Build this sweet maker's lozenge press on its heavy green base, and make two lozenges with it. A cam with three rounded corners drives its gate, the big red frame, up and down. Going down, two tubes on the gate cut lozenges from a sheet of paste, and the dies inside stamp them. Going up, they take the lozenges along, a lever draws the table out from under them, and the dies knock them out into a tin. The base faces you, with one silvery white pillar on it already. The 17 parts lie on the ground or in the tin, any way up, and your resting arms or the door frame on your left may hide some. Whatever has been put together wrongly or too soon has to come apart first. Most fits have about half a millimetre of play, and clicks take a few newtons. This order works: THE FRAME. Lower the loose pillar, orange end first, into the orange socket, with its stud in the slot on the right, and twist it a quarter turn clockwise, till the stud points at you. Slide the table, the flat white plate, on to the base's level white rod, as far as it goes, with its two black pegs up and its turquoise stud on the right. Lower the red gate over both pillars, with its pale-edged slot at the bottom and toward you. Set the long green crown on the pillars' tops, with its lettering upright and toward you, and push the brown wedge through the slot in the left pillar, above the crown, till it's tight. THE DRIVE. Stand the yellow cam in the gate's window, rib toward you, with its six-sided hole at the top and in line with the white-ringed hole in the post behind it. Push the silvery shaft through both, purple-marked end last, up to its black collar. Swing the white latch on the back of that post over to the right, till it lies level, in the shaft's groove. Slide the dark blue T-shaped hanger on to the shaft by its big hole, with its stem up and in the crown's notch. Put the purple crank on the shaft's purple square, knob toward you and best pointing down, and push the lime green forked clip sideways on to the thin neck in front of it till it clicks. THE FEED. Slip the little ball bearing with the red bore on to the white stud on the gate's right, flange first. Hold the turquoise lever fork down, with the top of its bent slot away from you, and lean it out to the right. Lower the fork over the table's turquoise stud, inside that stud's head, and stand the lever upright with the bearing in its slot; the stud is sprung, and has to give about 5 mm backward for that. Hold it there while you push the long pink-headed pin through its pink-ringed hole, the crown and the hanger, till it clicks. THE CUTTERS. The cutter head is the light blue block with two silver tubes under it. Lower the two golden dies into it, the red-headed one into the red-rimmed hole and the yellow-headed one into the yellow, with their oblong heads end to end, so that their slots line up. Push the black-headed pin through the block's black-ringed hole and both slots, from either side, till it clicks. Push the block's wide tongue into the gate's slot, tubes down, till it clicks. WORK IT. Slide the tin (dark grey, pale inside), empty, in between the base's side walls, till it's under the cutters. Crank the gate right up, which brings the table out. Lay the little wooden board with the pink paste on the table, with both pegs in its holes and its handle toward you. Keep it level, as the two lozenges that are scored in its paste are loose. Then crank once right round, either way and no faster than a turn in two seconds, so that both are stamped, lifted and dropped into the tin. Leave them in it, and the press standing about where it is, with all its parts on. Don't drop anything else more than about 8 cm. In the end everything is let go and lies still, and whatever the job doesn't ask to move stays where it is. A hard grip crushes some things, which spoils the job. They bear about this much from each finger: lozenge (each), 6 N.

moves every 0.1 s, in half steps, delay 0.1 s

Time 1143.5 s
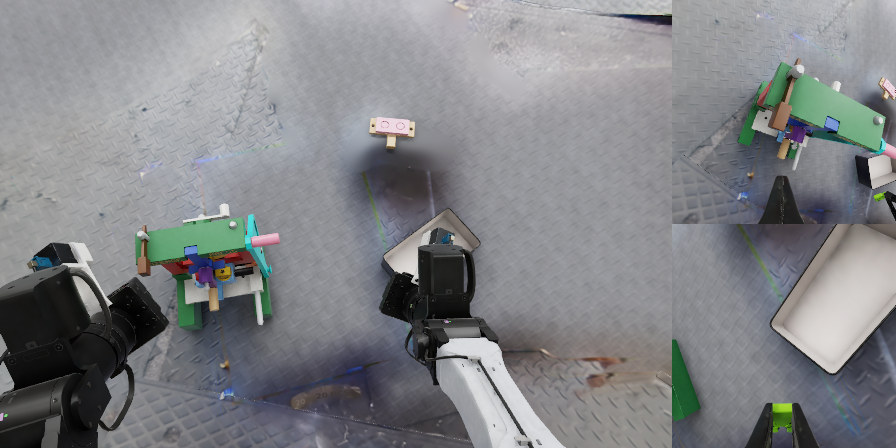C568 R526689297483586549591533474015 L438649286499581558582467547000

R439438545548510505490 L511528468467492476500
R420438533552506507490 L511526470464492473500
R440438537545506509490 L511526470471494479500
R446432543547512511490 L512526466469494477500
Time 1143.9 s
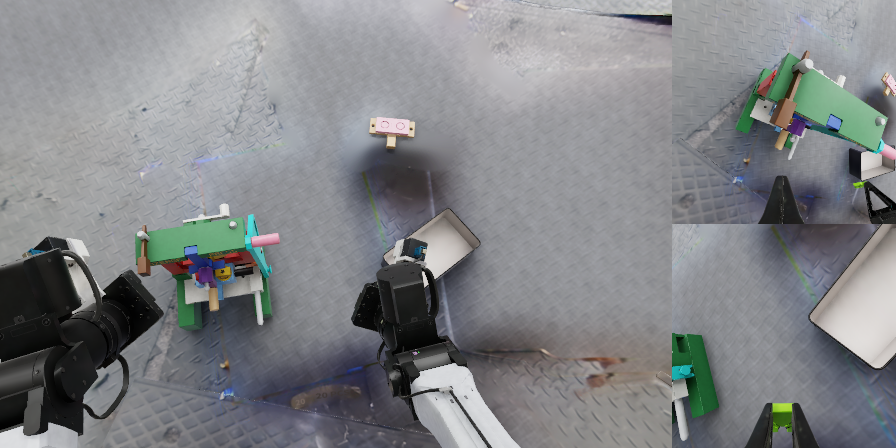C568 R515688296481579558591536481015 L438649286504586550577465553000

R438428541549512512490 L513526462465492476500
R416428530552508513490 L511522468464490473500
R437432532546508513490 L511522468469492477500
R440430535548512516490 L515524463467492476500
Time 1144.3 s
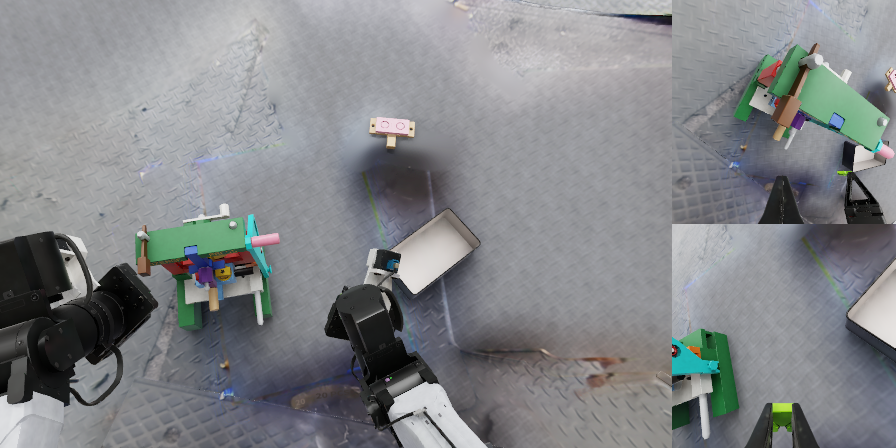C568 R505686295480571568591538487015 L439649285510590543573464558000

R434430533548514516490 L515522461466492474500
R417434522548510516490 L515520463463492471500
R437436526541510516490 L515522463467494476500
R441432525543514518490 L515522461472496482500
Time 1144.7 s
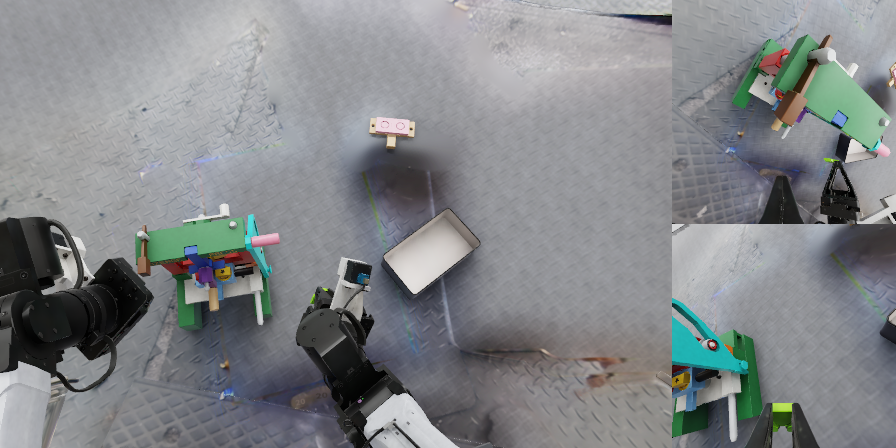C568 R494683294478561576591540494015 L439650285516592535568464564000

R431430522544514521490 L515520461479496486500
R413430513546510521490 L512516466482498489500
R430430518540510522490 L510516472484498489500
R431416524543512525490 L508516471486498492500
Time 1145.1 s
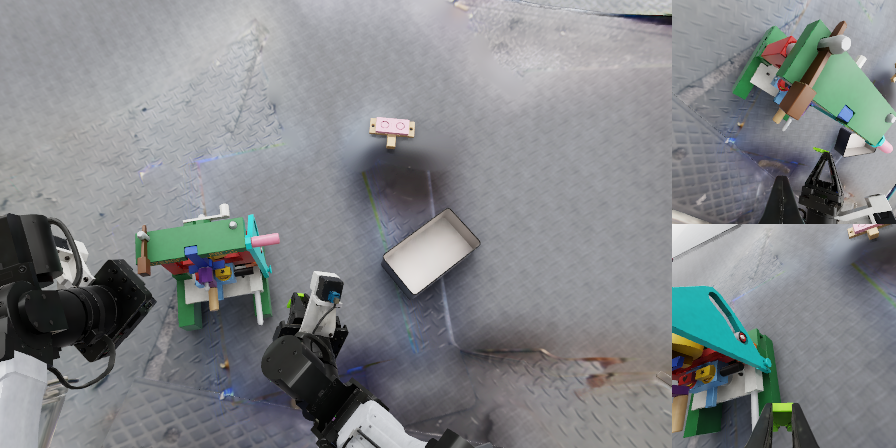C568 R484682291478552583592540500015 L440650283519593530566465566000

R421406523544512527490 L507514477488498492500
R405410512546510528490 L505512483491498495500
R424420512538508526490 L503510488493500496500
R432420512537510525490 L502508492
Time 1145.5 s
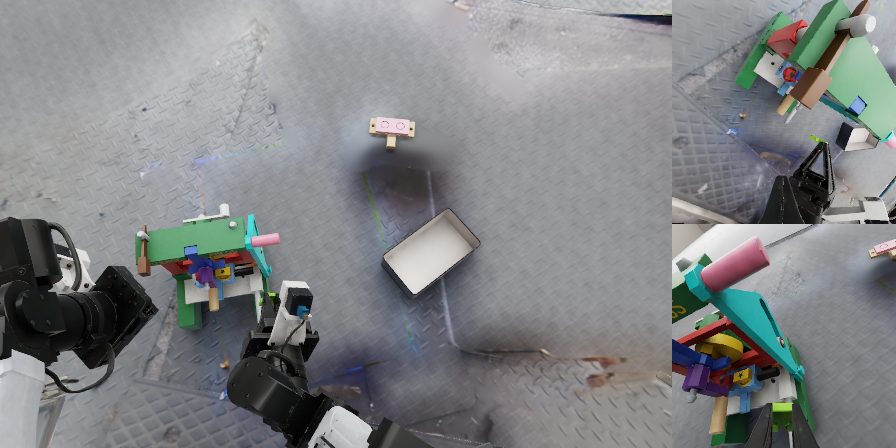C568 R473678291476539589590543506015 L441651281522594527565466568000

R437420511535510523490 L501506496
R435426509533508522490
R438434505529506521490
R452438509526506518490
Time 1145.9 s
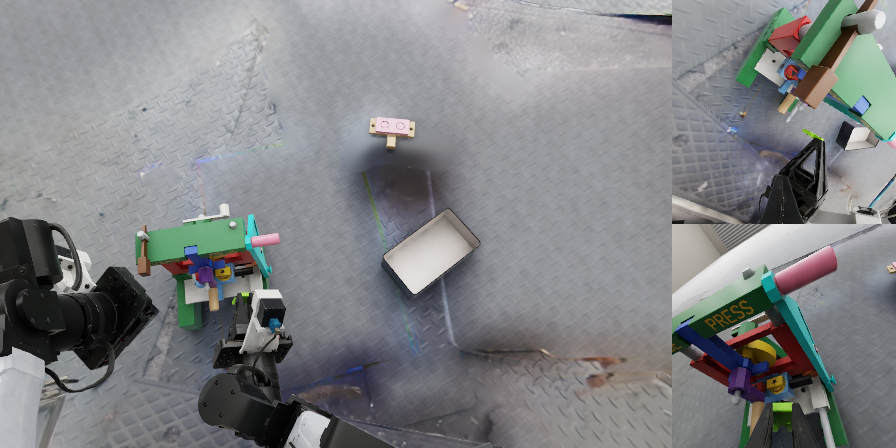C568 R464673290475527593589545510015 L441652281522594526564466569000

R455442510524506519490
R463450514518506518490
R470460518514504516490
R473466521512504516490
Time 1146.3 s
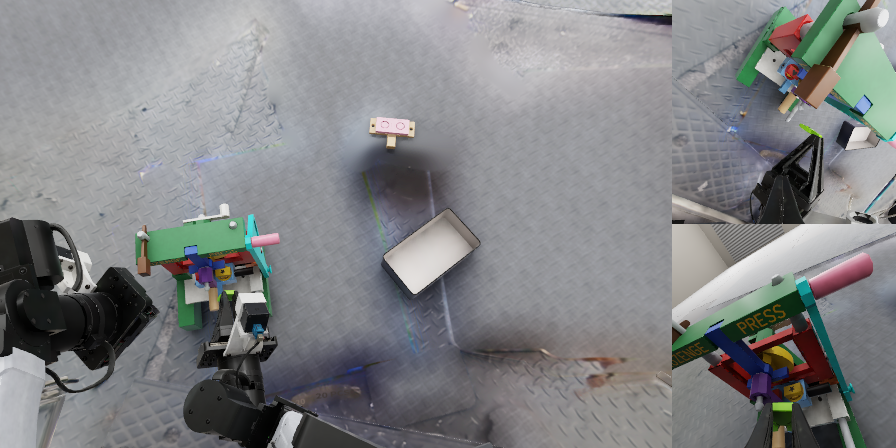C568 R460671291476521595588545513015 L441652280522594525564466569000

R477468521510504515490
R476470520510502515490
R476468520510502515490
R475472522510502515490
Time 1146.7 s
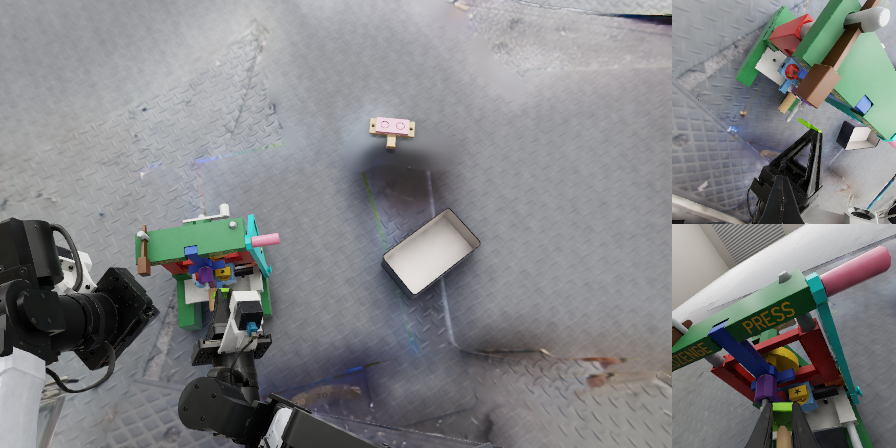C568 R458671292476520595588545513015 L441652280523594525564466569000

R479470521510502515490
R482468518510502515490
R484464514508502515490
R482464512508502515490
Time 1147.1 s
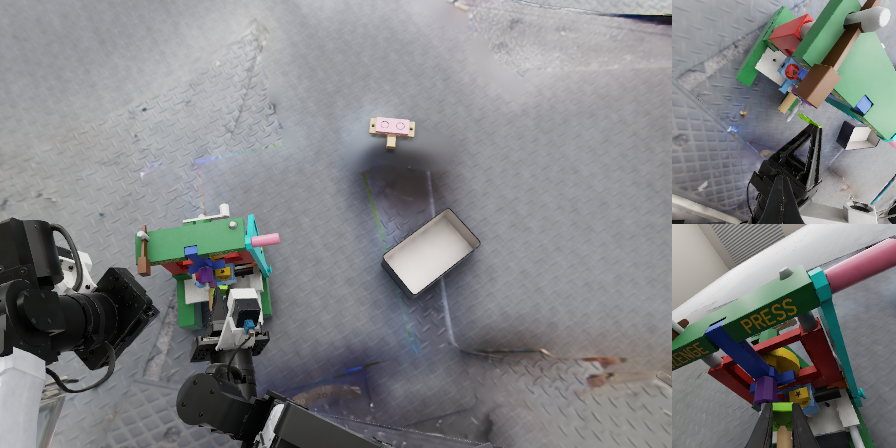C568 R457672293476520595588545513015 L441652280523594525564466569000

R482464512508502515490
R484466512508502515490
R489470509507502512490
R494480507505502510490
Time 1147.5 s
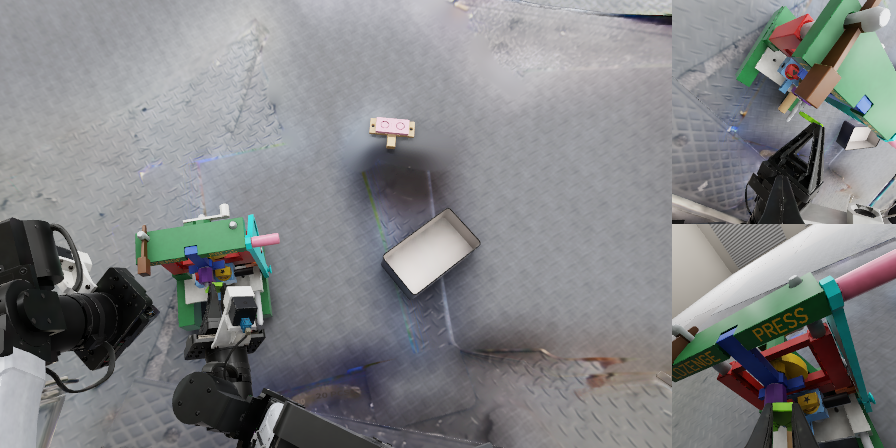C568 R455670294475517595587548514015 L441652280523594525564466569000

R499490504
R501494502
R501500502
hold
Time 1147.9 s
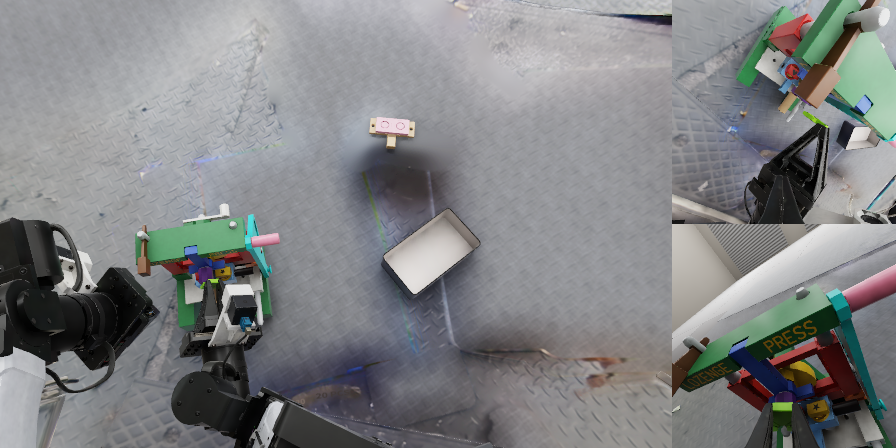C568 R455667294475514596585551514015 L441652280523594525564466569000

hold
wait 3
R499504502
R497506503502500499490
R496508505
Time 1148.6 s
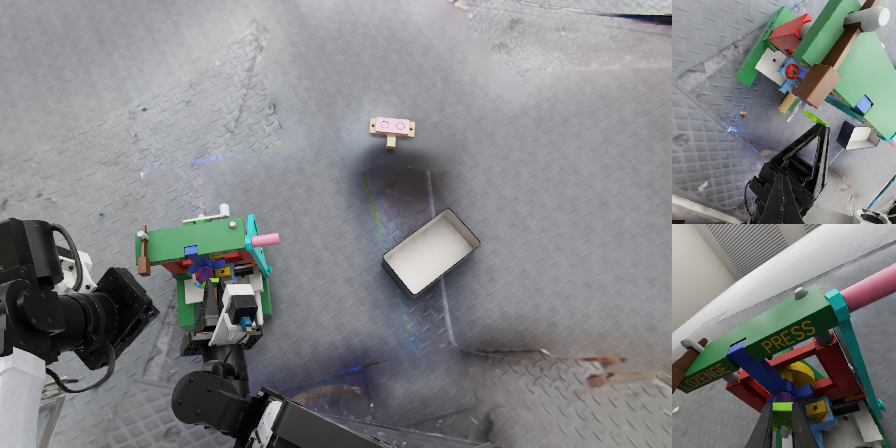C568 R455668295476514596585551514015 L441652280523594525564466569000

R496506507504502499490
R496502507
R496498507
R498496506
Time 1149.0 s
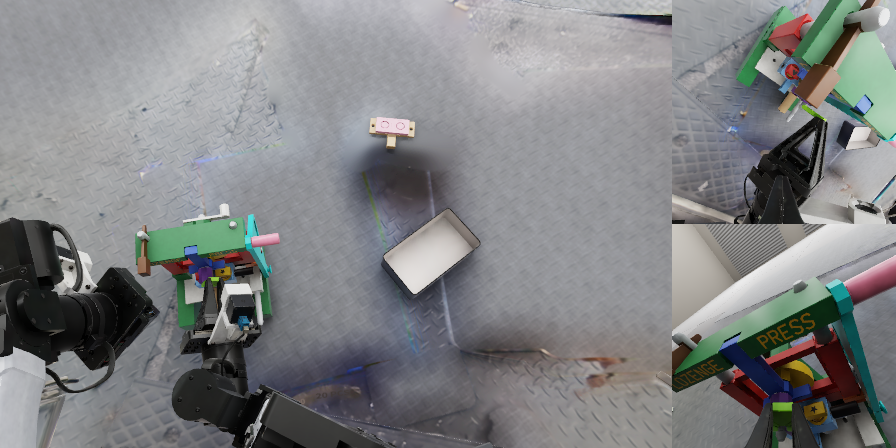C568 R454670296477514596586549514015 L441652280523594525564466569000

R498496506
R499498504
R499500504
hold
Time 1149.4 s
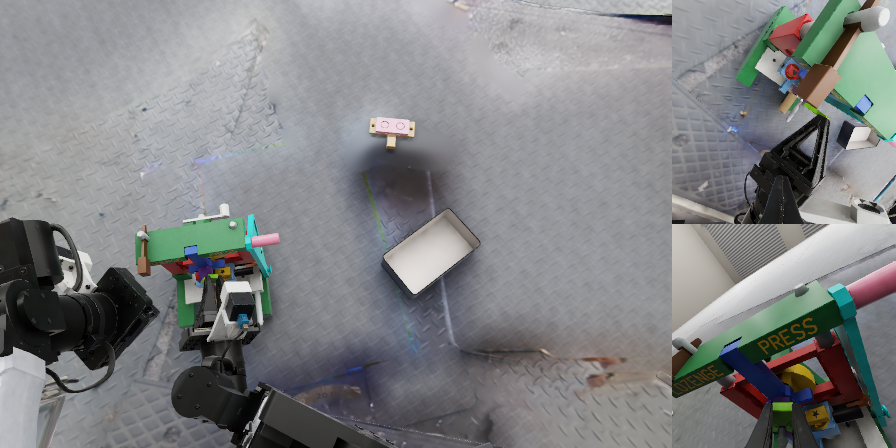C568 R454669297477513597586550514015 L441652280523594525564466569000

hold
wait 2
R498504501
R496506501
R494508498498500499490
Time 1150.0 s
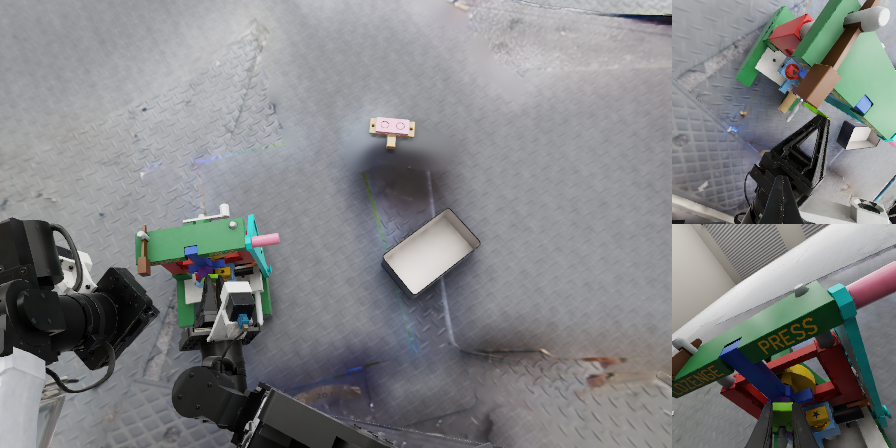C568 R454669297477512597585550514015 L441652280523594525564466569000

R494510498
R494514500497500497490
R492516498495500496490
R492518498495500495490
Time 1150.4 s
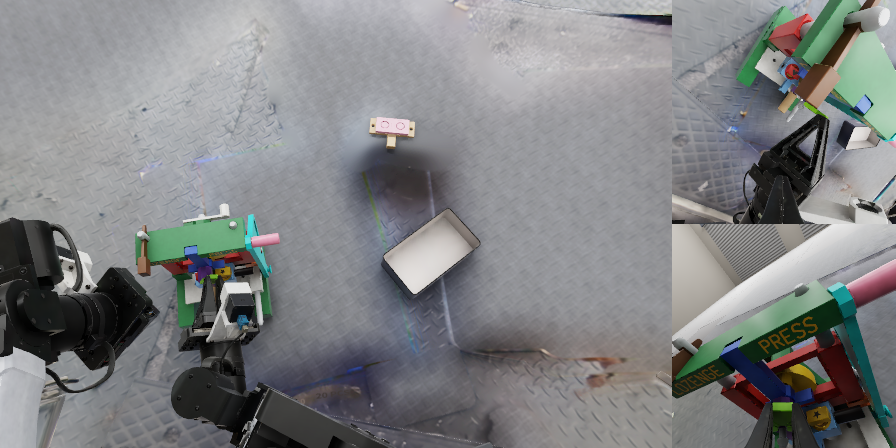C568 R454669297478512597585550513015 L441652280523594525564466569000

R490520497495498495490
R490522497493498494490
R490524497493496494490
R490526497493496494490
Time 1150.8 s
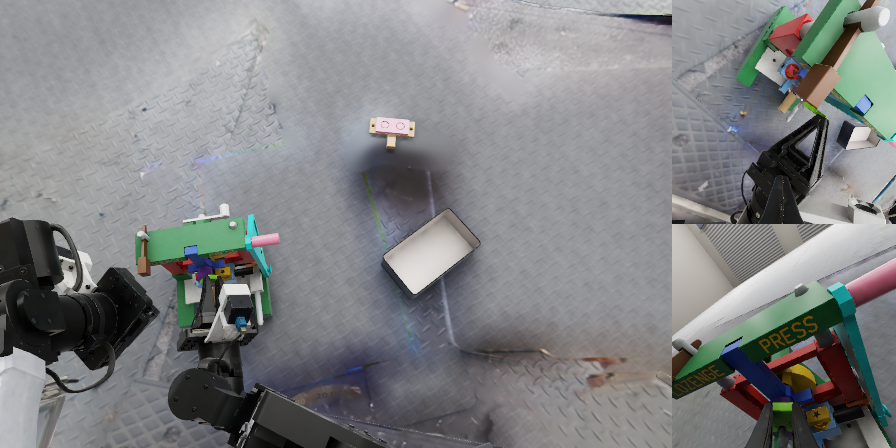C568 R453669296479511597586550512015 L441652280523594525564466569000

R490530497493496494490
R490532497493494494490
R489534495492494491490
R489534495492494491490
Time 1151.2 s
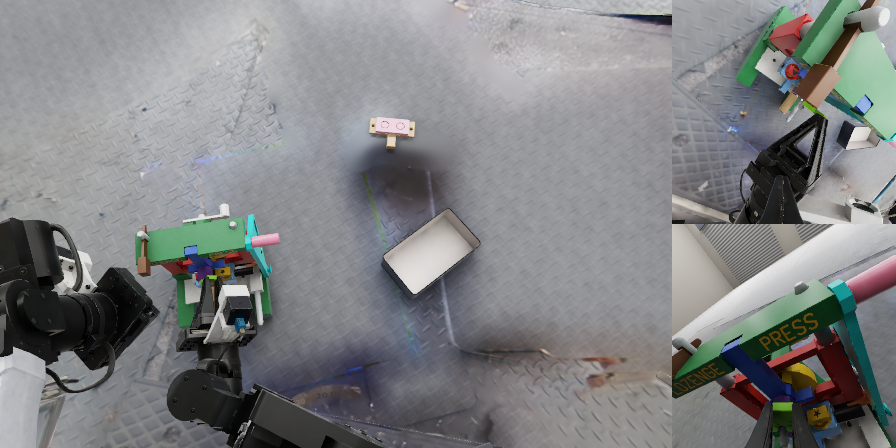C568 R453670296479512597586550512015 L441652280523594525564466569000

R491526495493494494490
R493526496493494494490
R491526493493494494490
R493528494494496492490
